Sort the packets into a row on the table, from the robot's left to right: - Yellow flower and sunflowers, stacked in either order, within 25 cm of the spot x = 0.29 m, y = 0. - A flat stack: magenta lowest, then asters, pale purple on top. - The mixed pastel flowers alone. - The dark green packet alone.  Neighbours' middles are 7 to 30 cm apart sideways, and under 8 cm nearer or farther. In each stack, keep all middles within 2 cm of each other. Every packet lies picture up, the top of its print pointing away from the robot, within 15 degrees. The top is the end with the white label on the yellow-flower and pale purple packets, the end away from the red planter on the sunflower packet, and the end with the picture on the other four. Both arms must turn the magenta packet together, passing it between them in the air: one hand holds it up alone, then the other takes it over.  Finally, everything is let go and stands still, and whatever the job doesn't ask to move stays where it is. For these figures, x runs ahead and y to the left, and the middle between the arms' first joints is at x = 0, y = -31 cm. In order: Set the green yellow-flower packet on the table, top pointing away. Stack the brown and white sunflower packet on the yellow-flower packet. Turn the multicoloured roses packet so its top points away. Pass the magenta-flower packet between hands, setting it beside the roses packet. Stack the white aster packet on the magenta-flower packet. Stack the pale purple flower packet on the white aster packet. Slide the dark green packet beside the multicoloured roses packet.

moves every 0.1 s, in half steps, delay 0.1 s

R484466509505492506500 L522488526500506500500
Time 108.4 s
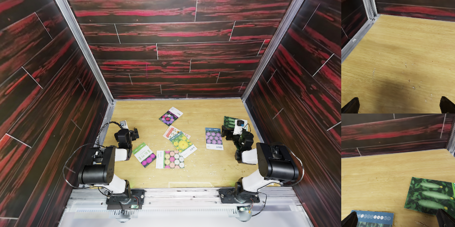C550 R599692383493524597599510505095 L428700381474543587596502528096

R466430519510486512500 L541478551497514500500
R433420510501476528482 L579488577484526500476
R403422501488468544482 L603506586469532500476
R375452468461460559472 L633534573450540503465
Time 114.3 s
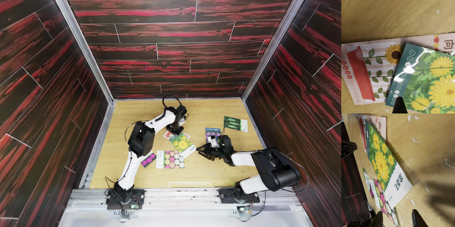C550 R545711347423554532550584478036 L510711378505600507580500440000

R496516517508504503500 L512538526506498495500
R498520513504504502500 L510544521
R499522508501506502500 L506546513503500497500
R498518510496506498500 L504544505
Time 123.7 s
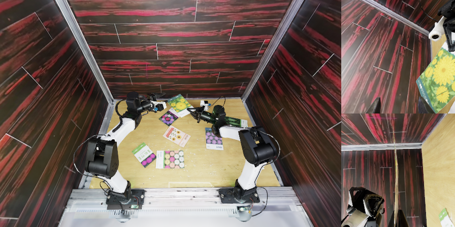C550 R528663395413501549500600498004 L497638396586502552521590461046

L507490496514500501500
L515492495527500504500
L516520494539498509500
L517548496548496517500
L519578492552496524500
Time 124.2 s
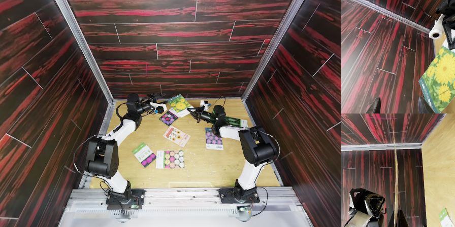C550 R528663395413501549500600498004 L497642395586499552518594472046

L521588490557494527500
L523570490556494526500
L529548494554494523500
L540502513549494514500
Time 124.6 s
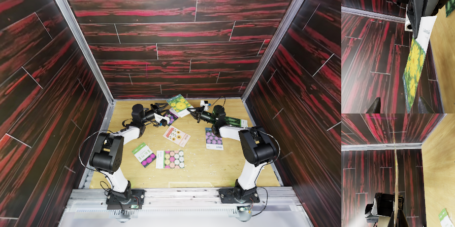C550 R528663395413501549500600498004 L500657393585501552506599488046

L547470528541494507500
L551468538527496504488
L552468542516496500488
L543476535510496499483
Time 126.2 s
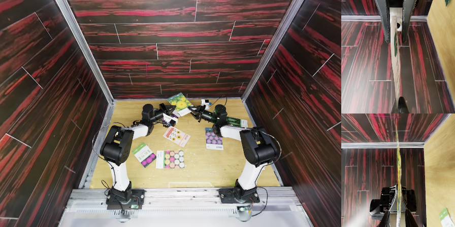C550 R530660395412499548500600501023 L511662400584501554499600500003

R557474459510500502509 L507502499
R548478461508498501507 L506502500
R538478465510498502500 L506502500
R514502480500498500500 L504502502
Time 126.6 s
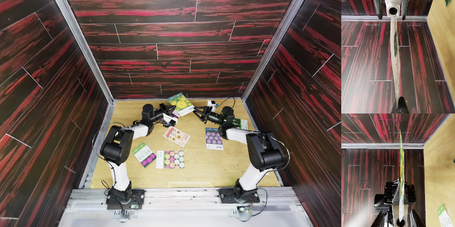C550 R539659390413499549500600502033 L511662400584501553499600500003

R498530491489500499500 L504502499
R495528497489500499500 L504500499
R497526497492502499500 L504496499
R500524497492502499500 L503496500
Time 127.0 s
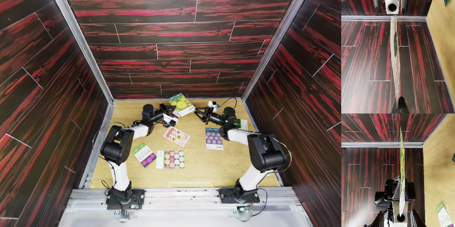C550 R539660390412499548500600501034 L511663400585501553499600499003

R500520497494502500500 L503498500
R500518497494502500500 L503496500
R500516497
R500518497 L503496500
R500516497 L503498500
R500516497 L503496500
R500516497
R500516497
R500516497
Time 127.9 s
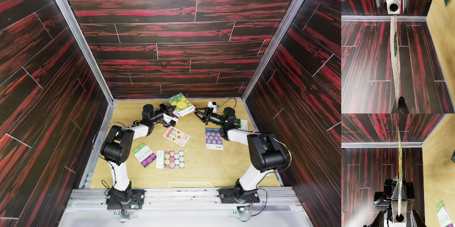C550 R539661389412500548500600500034 L511663400584501553499600499003

R499514498
R498508501
R500504503
hold
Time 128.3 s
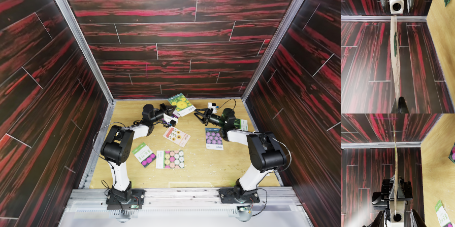C550 R539662389413501548500600499034 L511663400584501553499600499003

hold
hold
hold
hold
hold
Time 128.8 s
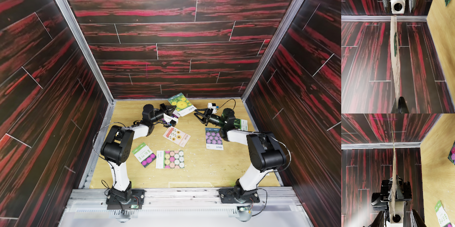C550 R539663389413501549500600498034 L511663400584501554499600500003

hold
R497474503513502494500 L492456509496492495498
R495448507528504487500 L482412518494484490498
R490472506536506462491 L462408527467470486498
R487492506543508442491 L444408527446460483498
R483530499545502420484 L420432514422446480498
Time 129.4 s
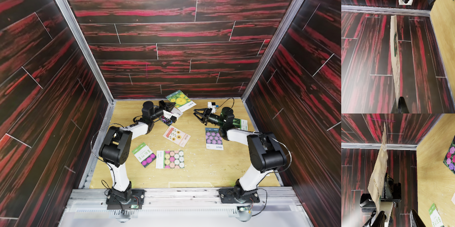C550 R537663390414508551513599507027 L508653404579503562504599490003

R483566496540496402489 L402464502404436480498
R482602497533482390487 L380496479395426479498
R480620496527472384491 L364510458392420482498
R481616493526458383486 L351528430396412483498
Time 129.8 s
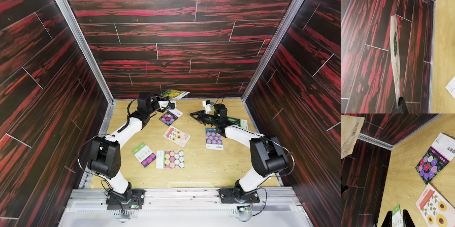C550 R532673390422537550555580526010 L496645403558526577522586455003

R483618486522448384490 L344538410400408488498
R486598483517436388500 L342568395404402493498
R487576485517428394500 L341590388408396497498
R490562482512418400500 L346638379408392510498
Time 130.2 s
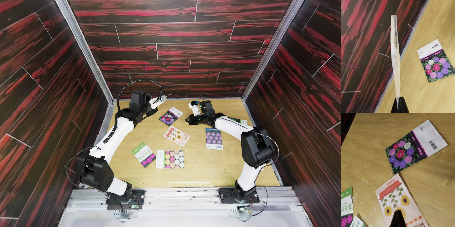C550 R525688392440571538577539551000 L476650392525558577551560438003

R494558474506414403500 L350670368408390521498
R504552462498420415500 L349638361422390532498
R514544454493428427500 L345608356436390542498
R523530454490448448500 L346570366454398550498
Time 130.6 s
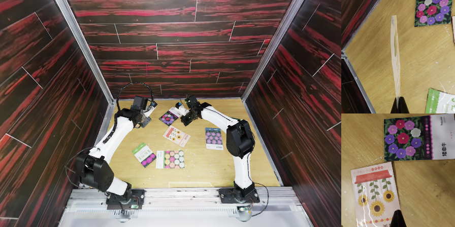C550 R520695391462590523561506579000 L456670376483585551575544451003

R527516464490464467500 L351544378467406554498
R530520464486480478500 L367544406477422556498
R525526465484490485500 L385550430481434555498
R519522473487496490500 L397556456490444553498
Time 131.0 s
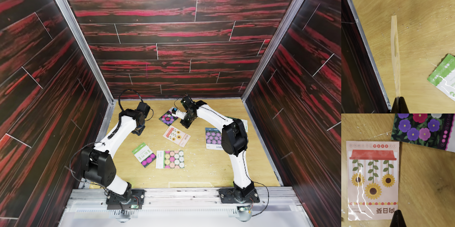C550 R523698387472595515550501587000 L440679364448582526578557475003

R513516478489498493500 L407554474499450551498
R510512481490498495500 L414546476503458553498
R508510482492498497500 L417540476504464551498
R507510484492498497500 L420536471503468553498
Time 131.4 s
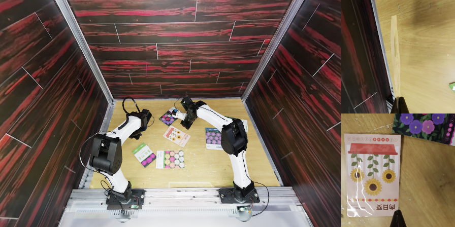C550 R524699387474595514550501587000 L429690363428568512567573489003

R507510484492498497500 L422532470503472553498
R505508485493498498500 L427528467504478554498
R505508485493498498500 L430524465504484554498
R505508485493498498500 L439522468503488550498
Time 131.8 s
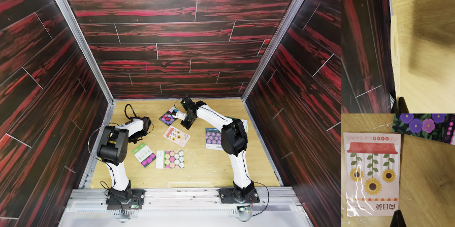C550 R524699386474596513550501587000 L420699360414550503550586497003

R504504486493498498500 L448522473502492543498
R504504486493498498500 L460526481502496533498
R504504486493498498500 L469530482501498526498
R504504489494498500500 L479538484497498515498
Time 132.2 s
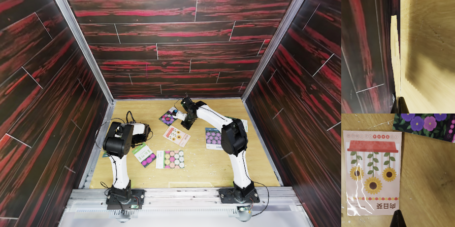C550 R524700386475596513549501587000 L415706358407538501538593501003

R502504490494498500500 L484546482494498508498
R502502490494498500500 L487538482493498501514
R502502490494498500500 L487530479493498498505
R502502490494500500500 L490508485498498489506
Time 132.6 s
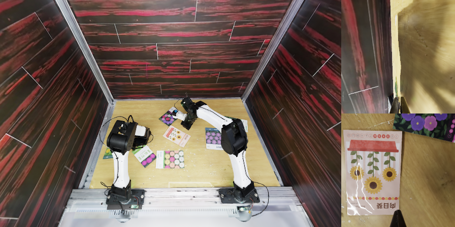C550 R525700386475596513549501587000 L415712358407536501536593502007

R502502490494500500500 L491488487500498482500
R502502490 L497478487497498479512
R502504490494500500500 L502472490499498477509
R502502490 L525484492490500482510
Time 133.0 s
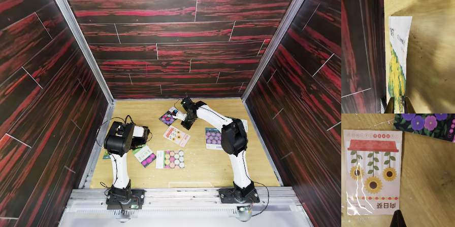C550 R525700386475596513549501587000 L415712359411546503546589507018

R502502490494500500500 L541496489483502486506
R502502490494500500500 L552484487481502493507
R502502490 L557474480482502497500
R502502490 L546450471486504499500
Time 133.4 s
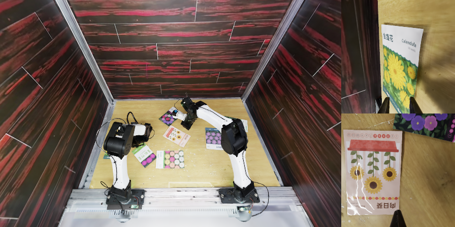C550 R525700386475596513549502587000 L424711362415552507552585505027

R502502490 L538426468489508499500
R499502493 L535428467490530501500
R499500496 L539430472494550500500
L553448476494576505500
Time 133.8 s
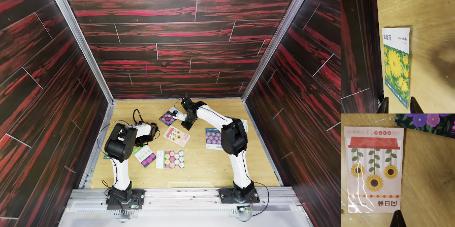C550 R525700385476596511549502587000 L432704360418555517555583498027

L563464488495594510500
L582478509497606508505
L595484524498608504505
L612484541501612504500
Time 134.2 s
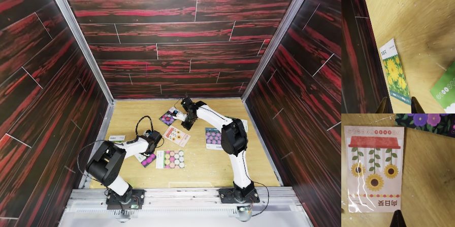C550 R525700385476596511549503587000 L444701356437556554547583470031

L628484548503614503500
L647478548505620506500
L661470547511624507500
R495504510503500503500 L688468547514628507500
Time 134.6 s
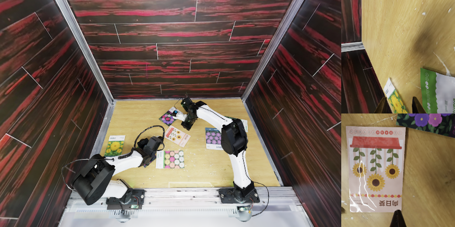C550 R525700385475596510549503587000 L460701361469556577527583451031

R489506518507500505500 L708470546515630505500
R488520520510500505500 L708480530517626504500
R488534520510500505500 L699484514518620503500
R487548519508500503500 L664482504521598497500
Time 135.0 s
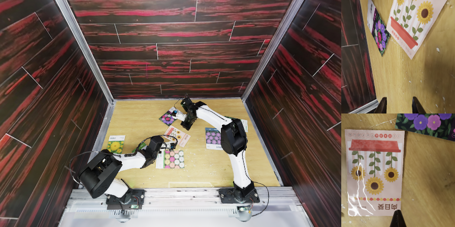C550 R524702386474596512549503587000 L489703366521555581488583446031

R486554520508500503500 L630484502522578495500
R483546523510500502500 L571506497513548497500
R481534521511500504500 L525526495506526498500
R488518513507500502500 L507518496503514497500
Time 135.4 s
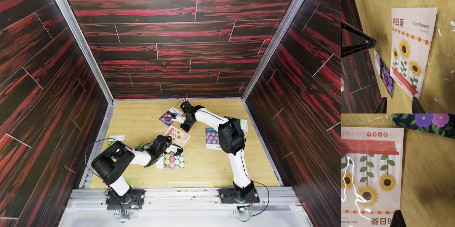C550 R523710387473595513549502587000 L503707366543552574473585455031

R495510504504500499500 L500514494503508497500
R502508499 L495510494500506500500
R503508497500500497500 L491514492494504502500
R503508497 L489516491494502502500
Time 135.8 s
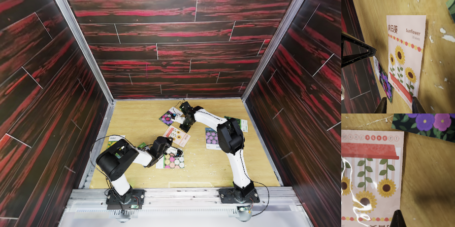C550 R522711387473595513548502588000 L503709366545551573472586457031

R502504499 L489514491494502502500
R502504499 L491514492494502502500
R502504499 L491514492494502502500
R502504499 L491514492494502502500
R502504499 L491514492494502502500
R502504499 L491514492494502502500
L492512491
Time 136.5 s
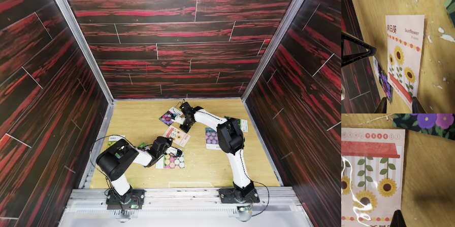C550 R522711387473595513548502588000 L503709366545552572472585456031

L494510492
R501498504 L498504494
R501498504
R500498503
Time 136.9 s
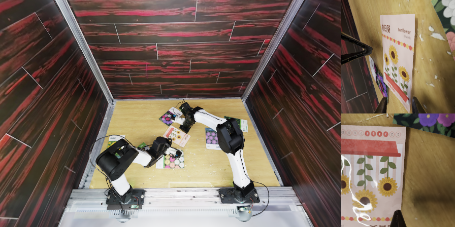C550 R523712387474596513548501588000 L502711365545554571471584455031

hold
R493502511504502502500 L504494502503502497500
R490506519508502506500 L511490504508502494500
R489518518507502505500 L513500502506502495500
R492532512505502503500 L511512501506502495500
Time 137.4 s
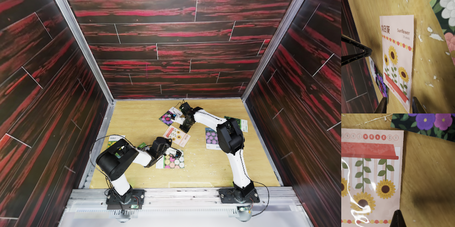C550 R522712388473595516548499588000 L502711365546553571471585455031

R497540505 L504524499502502499500
R501542502500502500500 L499528498498500501500
R504538499499502498500 L506518508498502501500
R506532500497502497500 L514508517497502503500
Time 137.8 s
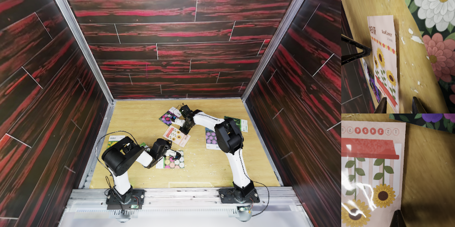C550 R522718388473595515548499588000 L502716364545555570470583454031

R509530492495502497500 L515508521
R514534483489502493500 L517510523495500504500
R516534481489502493500 L516508525
R517534480488502492500 L519506531
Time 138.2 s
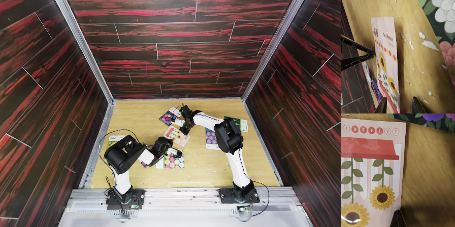C550 R522718388473595516548499588000 L505716368545556570469583454031

R517534480488502492500 L523502539498500501500
R516534481488502492500 L525498542500500500500
R516534481488502492500 L526492543503500497500
R516534481488502492500 L529484543505500496500
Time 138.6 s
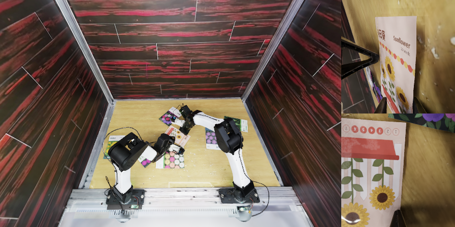C550 R522718388473595516548499587000 L508716373545556570469583453032

R511522482490502495500 L533468545511500491500
R507510489493502498500 L535452547518500487500
R502474499498502501500 L527432538520500486500
R494438508504500507500 L524412535521500485500
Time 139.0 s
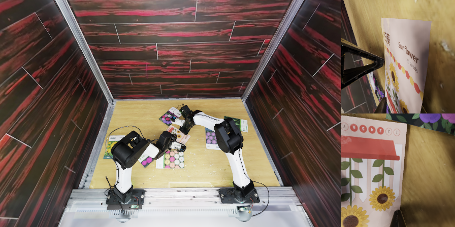C550 R522718389473595517549498587000 L510715377545554571470584455032

R501408510505502509500 L520404530520500486478
R507382515508502512500 L518398527520500486478
R515360508509500513500 L511414519515500490484
R521346500510500512500 L503438510510498494495
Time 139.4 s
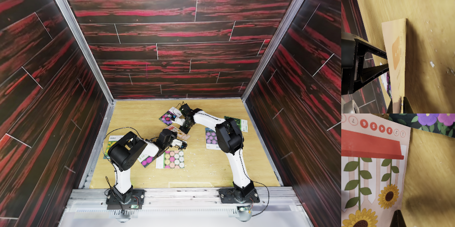C550 R522711388473595516549499587000 L512705379548547574474588460007

R529356494509500511500 L499452498512498492494
R530374485506498508500 L497450490515498490500
R525408484502498506500 L493444482519498489500
R520430486502496506500 L496432480522498486500
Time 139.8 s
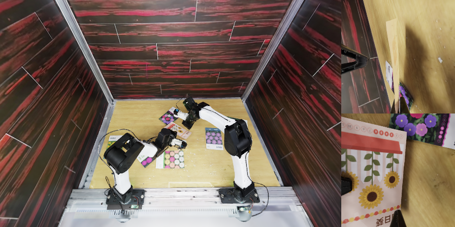C550 R526696387471594519549498587000 L510704377548546574475589461004

R512446492502496506500 L498428491524498485497
R507450496505498506500 L500432494521498485497
R505484488498498501500 L499472498510500494497
R505518478493498495500 L496512498498500501497
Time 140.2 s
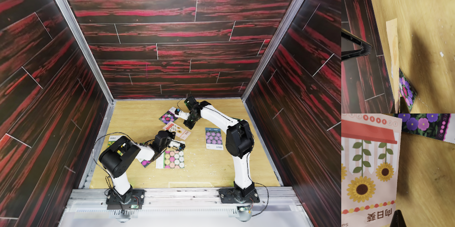C550 R528696385472595516549499587000 L509700375550541577478591466004

R504516480493498495500 L499514498
R507508486495500497500 L502510499
R502496496 L500504500
R502494499
